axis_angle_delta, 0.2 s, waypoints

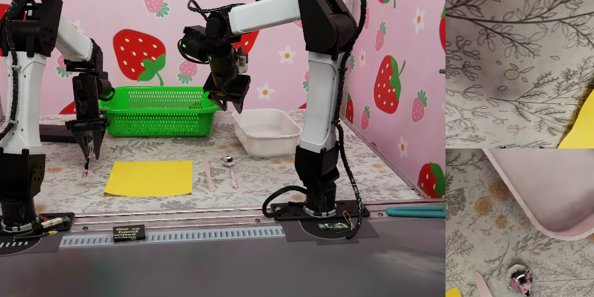R 277 -150 156, 48 -22 -85, -47 -88 -3, 38. L 266 203 46, -30 -6 -95, -2 -100 6, 22. Camera -891 -11 514, 92 -9 -37, -10 -100 0

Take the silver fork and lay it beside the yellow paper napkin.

right position: -1.7 -4.9 -1.9; rotation: -0.09 0.25 -0.96 16.7
left position: -0.3 0.4 -2.0; rotation: 0.12 0.95 0.30 1.6; gripper: 0.0
